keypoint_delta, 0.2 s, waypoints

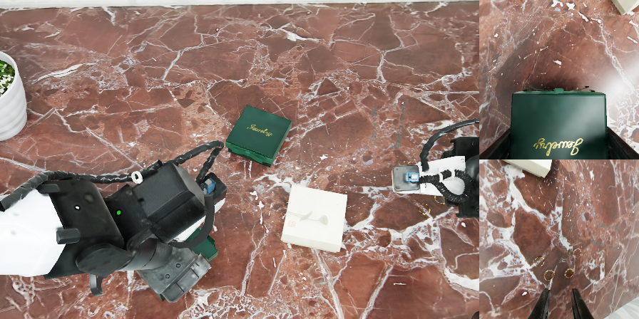R 288 633 378, -19 88 43, -2 -45 89, 23. L -92 660 289, 21 91 37, 68 14 -72, 84. Camera 727, 0 83 55, 100 0 0

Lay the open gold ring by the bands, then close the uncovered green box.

R499500499502503497501499505 L497512499500497504505500497
